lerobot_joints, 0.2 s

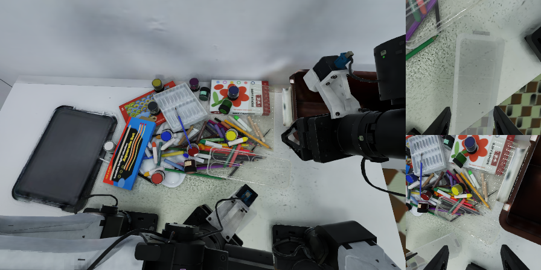R joints 13 57 60 -70 -14 0, 198 -152 208, 33 32 -89, 31 -92 -22, 61. L joints -93 76 49 -52 -12 -53, 22 -9 94, 21 -20 -96, -64 -77 2, 51. Camera 50 2 557, 36 8 -93, 8 -100 -5
{"right_j1.pos": 12.8, "right_j2.pos": 56.8, "right_j3.pos": 60.0, "right_j4.pos": -69.6, "right_j5.pos": -14.0, "right_j6.pos": -0.3, "right_grip.pos": 64, "left_j1.pos": -93.3, "left_j2.pos": 75.9, "left_j3.pos": 48.6, "left_j4.pos": -51.8, "left_j5.pos": -12.4, "left_j6.pos": -53.1, "left_grip.pos": 53}

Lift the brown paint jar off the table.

{"right_j1.pos": 12.9, "right_j2.pos": 56.5, "right_j3.pos": 60.1, "right_j4.pos": -69.2, "right_j5.pos": -14.4, "right_j6.pos": -0.2, "right_grip.pos": 64, "left_j1.pos": -73.3, "left_j2.pos": 76.7, "left_j3.pos": 56.6, "left_j4.pos": -65.7, "left_j5.pos": -8.2, "left_j6.pos": -56.4, "left_grip.pos": 47}
